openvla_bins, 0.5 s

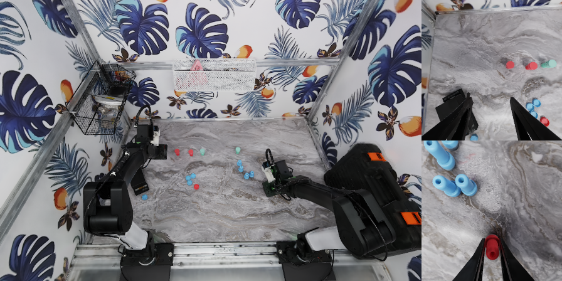R 274 224 915, -11 27 96, 95 -25 18, 24. L -250 57 910, 2 9 100, 100 2 -2, 65. Camera 881, -2 -63 -77

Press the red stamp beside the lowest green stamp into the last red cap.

116 110 105 128 124 123 24 105 143 87 135 123 121 181
